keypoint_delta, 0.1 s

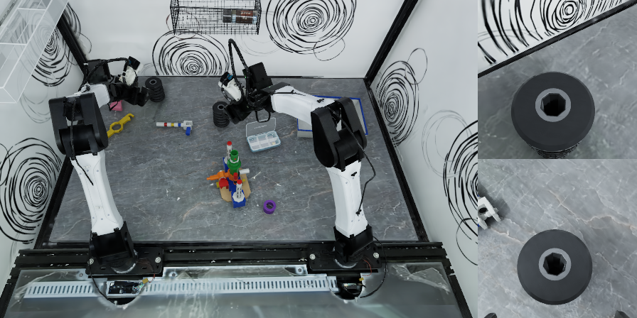R -7 753 683, -56 72 42, 60 0 80, 76. L -333 774 788, 45 56 69, 84 0 -55, 76. Camera 860, 2 85 53, 100 -3 0

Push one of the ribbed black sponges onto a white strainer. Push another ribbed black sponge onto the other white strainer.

R499496501498498502497497502 L500500500503499498496499503
